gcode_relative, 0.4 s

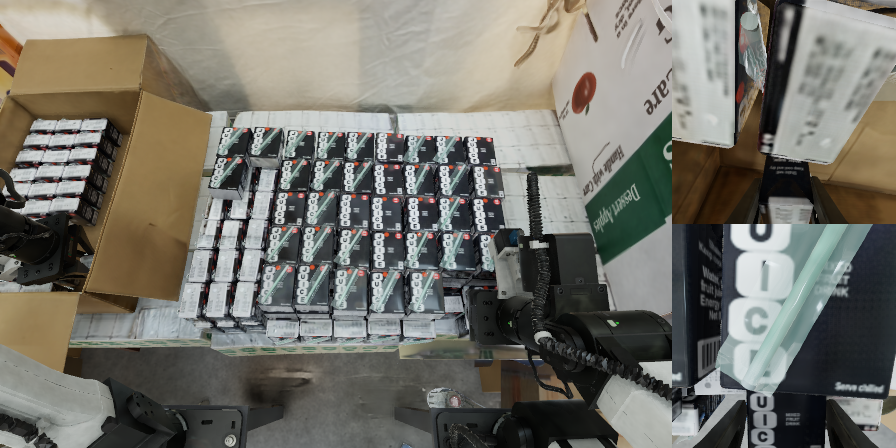R 172 -224 89, 33 0 -94, 1 -100 1, 57. L 249 429 53, 2 -14 -99, 97 22 -2, 33. Camera 53 1 631, 43 1 -90, 1 -100 -1

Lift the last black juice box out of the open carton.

T1 G91 G1 X-2.0 Y0.2 Z13.3 A0.0 B0.1 C0.0 S52.6
T2 G91 G1 X-0.4 Y1.7 Z16.9 A0.0 B0.0 C0.0 S27.8
